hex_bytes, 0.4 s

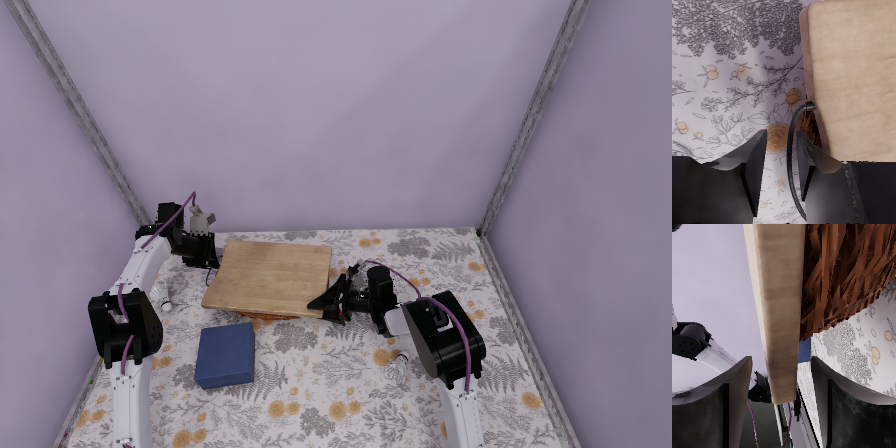R -64 799 478, -95 20 25, 20 98 -5, 51. L -386 808 638, 32 82 48, 94 -22 -25, 25. Camera 885, -1 71 71, 100 1 0

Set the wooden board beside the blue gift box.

7FE7EA80180D7FC7FCFFF81585D7F07F5800813FFF
